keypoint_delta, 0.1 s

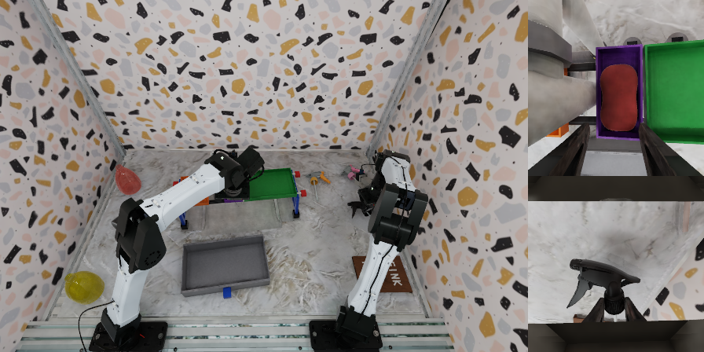R 397 811 527, -1 100 -6, 97 3 26, 29. L -98 706 520, -14 89 44, 99 11 9, 61. Camera 873, 1 77 64, 100 -1 0

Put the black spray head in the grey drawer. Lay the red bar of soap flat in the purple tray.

R463476488531502516475499504 L499463481499497503507501504
